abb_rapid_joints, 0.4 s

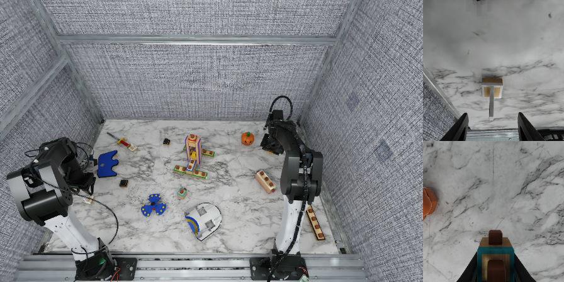R joints -3 120 99 -51 6 23, 475 -349 77, 29 -12 -95, -45 -89 -2, 31. L joints 27 108 80 -71 -6 34, 267 459 66, -20 3 -98, -14 -99 0, 56. Camera -128 -60 869, 64 -1 -77, 0 -100 1
T_ROB_R: MoveAbsJ [-3.3,119.9,99.2,-51.3,5.7,22.7], vmax, fine, tool0;
T_ROB_R: g_MoveTo 30.8;
T_ROB_L: MoveAbsJ [27.2,108.3,80.5,-71.5,-6.3,34.2], vmax, fine, tool0;
T_ROB_L: g_MoveTo 55.6;

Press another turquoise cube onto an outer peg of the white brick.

T_ROB_R: MoveAbsJ [2.5,109.8,90.1,-56.2,13.9,43.9], vmax, fine, tool0;
T_ROB_R: g_MoveTo 0.0;
T_ROB_L: g_MoveTo 55.9;
